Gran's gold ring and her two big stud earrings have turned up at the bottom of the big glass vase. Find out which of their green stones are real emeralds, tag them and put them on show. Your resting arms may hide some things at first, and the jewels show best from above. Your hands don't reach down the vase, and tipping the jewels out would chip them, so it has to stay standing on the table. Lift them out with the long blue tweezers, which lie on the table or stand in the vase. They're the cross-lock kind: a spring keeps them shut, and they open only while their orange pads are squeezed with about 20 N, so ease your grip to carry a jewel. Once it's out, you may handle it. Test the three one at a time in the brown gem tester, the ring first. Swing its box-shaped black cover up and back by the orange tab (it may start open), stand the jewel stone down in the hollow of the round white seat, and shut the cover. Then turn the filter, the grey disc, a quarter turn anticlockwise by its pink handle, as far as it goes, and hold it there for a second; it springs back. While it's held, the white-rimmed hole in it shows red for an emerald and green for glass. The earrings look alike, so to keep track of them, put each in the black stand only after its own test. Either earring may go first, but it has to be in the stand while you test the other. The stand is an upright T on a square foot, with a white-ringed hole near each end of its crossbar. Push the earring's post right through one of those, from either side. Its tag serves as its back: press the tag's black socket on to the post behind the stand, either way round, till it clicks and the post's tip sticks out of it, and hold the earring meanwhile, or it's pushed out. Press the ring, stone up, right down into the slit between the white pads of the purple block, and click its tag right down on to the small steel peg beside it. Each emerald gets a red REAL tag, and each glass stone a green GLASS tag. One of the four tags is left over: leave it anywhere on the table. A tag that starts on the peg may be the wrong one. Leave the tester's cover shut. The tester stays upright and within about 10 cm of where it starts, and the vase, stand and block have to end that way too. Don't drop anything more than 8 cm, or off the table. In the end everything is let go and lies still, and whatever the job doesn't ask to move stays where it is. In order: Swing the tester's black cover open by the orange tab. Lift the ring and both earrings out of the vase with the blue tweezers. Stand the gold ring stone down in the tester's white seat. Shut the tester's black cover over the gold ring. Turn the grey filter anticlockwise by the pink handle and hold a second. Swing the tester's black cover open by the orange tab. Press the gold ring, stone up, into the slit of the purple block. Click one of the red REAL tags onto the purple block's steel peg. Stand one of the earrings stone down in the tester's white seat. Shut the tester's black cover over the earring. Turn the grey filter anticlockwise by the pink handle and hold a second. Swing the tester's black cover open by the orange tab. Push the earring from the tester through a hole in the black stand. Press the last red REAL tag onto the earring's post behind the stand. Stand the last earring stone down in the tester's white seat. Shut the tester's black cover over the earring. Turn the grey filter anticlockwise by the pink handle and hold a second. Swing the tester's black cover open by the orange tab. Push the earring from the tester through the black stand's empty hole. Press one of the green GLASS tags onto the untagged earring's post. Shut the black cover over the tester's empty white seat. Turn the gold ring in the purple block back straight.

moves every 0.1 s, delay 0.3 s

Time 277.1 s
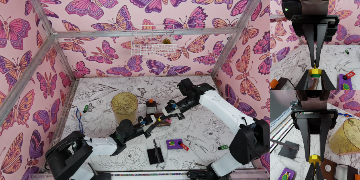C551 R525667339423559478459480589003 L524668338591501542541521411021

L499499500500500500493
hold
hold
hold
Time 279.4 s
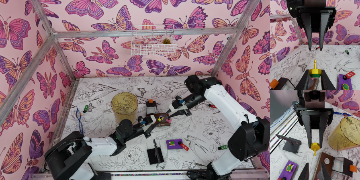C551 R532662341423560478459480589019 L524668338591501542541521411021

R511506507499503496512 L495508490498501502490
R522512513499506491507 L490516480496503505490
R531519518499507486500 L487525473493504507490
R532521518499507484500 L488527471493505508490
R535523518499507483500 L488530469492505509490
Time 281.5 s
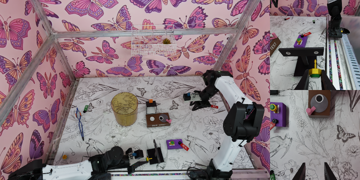C551 R577686367466594494489503599031 L507695298592537515515502401021

R545522525500511478500 L510492505501497497490
R547521525500511478500 L509491505501498497490
R547521525500511478500 L508491505501498497490
R547520525500511478500 L507492504502499497490
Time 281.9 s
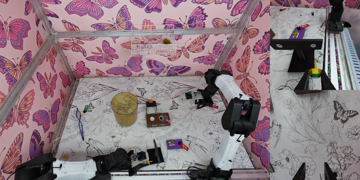C551 R590694375483598495501505600031 L508701297589544514516499401021

R547521524500511478500 L506493504501499498490
R547520524500511478500 L505494504
R546519523500511478500 L505494503
R535513516500509483500 L504495503
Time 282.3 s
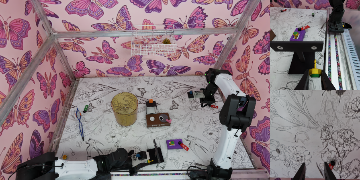C551 R600700381497600494509506599031 L509701297589543514516499401021

R532511514500508484500 L502497502
R530509513500507485500 L501498501
R530509514500507485500
R528510509499507486500
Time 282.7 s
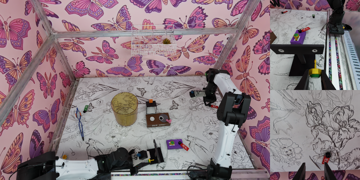C551 R610706387511599493518505598031 L510700298590542515517500401021

R524509505499506488500
R520506503499505489500
R518504504499504490500
R517504505499504491500
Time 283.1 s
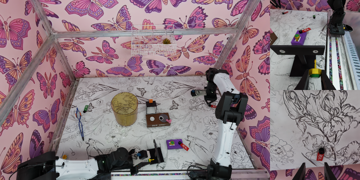C551 R617709392520598493524502597031 L510699298590542516517500402021

R516505504499504491500
R516506502498504491500
R516505501498504491500
R513504501499504492500
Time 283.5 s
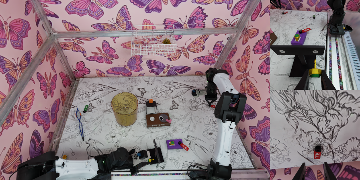C551 R620710394524597493526501596031 L510699298590541516517500401021

R511502499499503493500
R509501498499502494500
R509501498499502495500
R508501498499502495500
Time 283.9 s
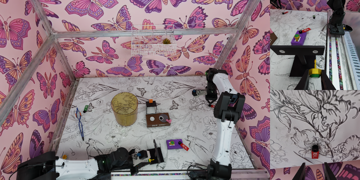C551 R621711395527596492528500596031 L510699298590541516517500401021

R508501498499502495500
R507501498499502495500
R505502499499501497500
R503502499
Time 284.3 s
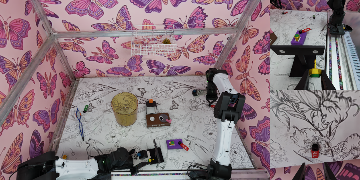C551 R622711395528596492529500596031 L510699298590541516517500401021

R501503500
hold
hold
hold
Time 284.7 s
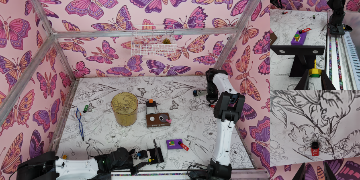C551 R624711394531595490530500595031 L510699298590541516517500401021

hold
R499504501
R499508501
R499514500
R498519499
R499520500
R499513502
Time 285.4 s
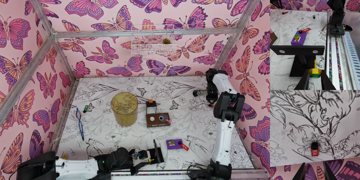C551 R624712394531594490530500595031 L510699298590541516517500401021

R500511503
R501511501
R502512501
R502511501
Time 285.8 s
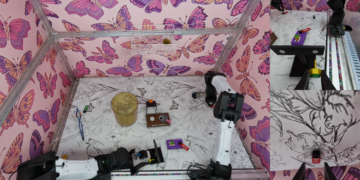C551 R624716394531594490530501595031 L510699298590541516517500401021

R502511500
R501512499
R500510499
R500507500
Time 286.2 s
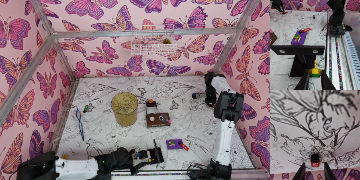C551 R624719394531594490530500595031 L510699298590541516517500401021

R500505500
R499504499
R499504499
R499504499
